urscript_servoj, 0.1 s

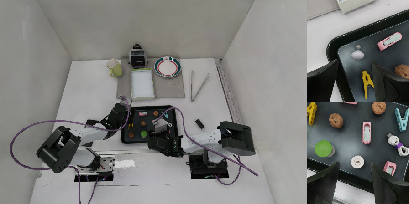R joints 81 82 31 -1 48 44, 152 -33 66, 79 30 -54, 34 -94 -2, 56. L joints -38 76 23 20 -13 -9, 286 131 63, 78 -31 -55, -37 -93 0, 56. Camera -160 4 969, 50 -2 -87, -3 -100 1
servoj([1.4222, 1.4225, 0.5481, -0.0197, 0.8381, 0.7671]) # right
rq_move(92) # right
servoj([-0.6704, 1.3233, 0.4031, 0.3447, -0.2197, -0.1534]) # left
rq_move(91) # left

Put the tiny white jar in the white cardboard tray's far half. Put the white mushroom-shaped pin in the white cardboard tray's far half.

servoj([1.4304, 1.4249, 0.5431, -0.0049, 0.8767, 0.7530]) # right
rq_move(94) # right
servoj([-0.6727, 1.3246, 0.3986, 0.3880, -0.2140, -0.1342]) # left
rq_move(92) # left
